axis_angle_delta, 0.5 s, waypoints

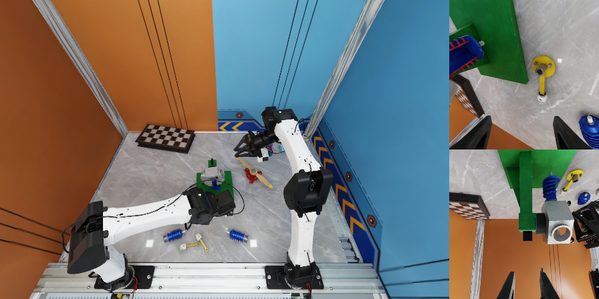R 397 -110 241, -6 80 -59, -100 -6 2, 27. L 225 36 114, 49 18 -85, -87 13 -47, 68. Camera -54 -64 796, 64 1 -77, 0 -100 -1

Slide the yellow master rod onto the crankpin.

right gripper: 2.6
left position: 1.0 -0.7 -1.6; rotation: 0.51 0.69 -0.51 34.5; gripper: 6.9
